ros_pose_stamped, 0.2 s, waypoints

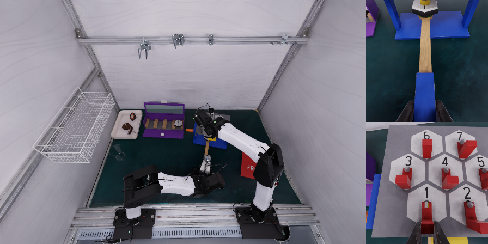R 409 -90 204, 64 -16 -75, -24 -97 0, 15. L 222 -59 96, 82 -20 -53, -25 -97 -3, 20. Camera -133 64 887, 66 -1 -75, -2 -100 0
right_pose: {position: {x: 0.4094, y: -0.0905, z: 0.2035}, orientation: {x: 0.928, y: -0.114, z: 0.353, w: 0.045}}
right_gripper: {position: 0.0146}
left_pose: {position: {x: 0.2216, y: -0.0592, z: 0.0964}, orientation: {x: 0.866, y: -0.119, z: 0.482, w: 0.047}}
left_gripper: {position: 0.0205}

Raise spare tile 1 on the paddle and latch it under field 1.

right_pose: {position: {x: 0.3968, y: -0.0872, z: 0.2035}, orientation: {x: 0.930, y: -0.103, z: 0.350, w: 0.042}}
right_gripper: {position: 0.0081}
left_pose: {position: {x: 0.2235, y: -0.0488, z: 0.1041}, orientation: {x: 0.864, y: -0.115, z: 0.489, w: 0.027}}
left_gripper: {position: 0.0095}
